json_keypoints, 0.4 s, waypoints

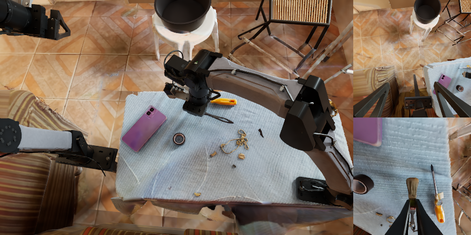R 207 30 46, 0 2 -100, 97 -25 0, 13. L 276 436 304, 47 -3 -88, -4 -100 1, 92. Camera -84 -1 715, 35 14 -93, 16 -98 -9
{"right": {"points": [206.4, 27.7, 165.9, 190.6, 34.3, 46.0, 222.5, 25.9, 45.9]}, "left": {"points": [219.9, 439.3, 410.4, 274.0, 380.2, 304.9, 278.3, 492.1, 304.0]}}

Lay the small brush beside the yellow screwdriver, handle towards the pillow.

{"right": {"points": [214.2, 30.8, 139.9, 202.8, 29.9, 20.1, 222.8, 28.3, 19.9]}, "left": {"points": [219.7, 439.2, 410.5, 273.8, 380.0, 305.0, 278.2, 491.9, 304.0]}}
